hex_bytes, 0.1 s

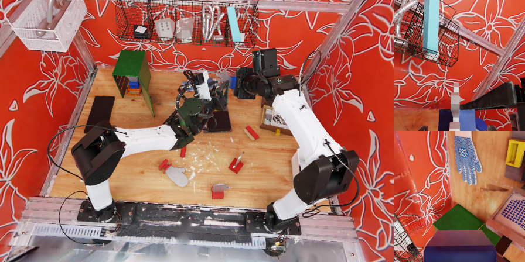R 154 577 542, -33 67 67, -3 70 -71, 43. L 96 547 509, 50 -14 86, 73 -46 -50, 45. Camera 857, 2 86 50, 100 -2 0

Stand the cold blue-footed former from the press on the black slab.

800800800800800800FF8800800800800800800FC2
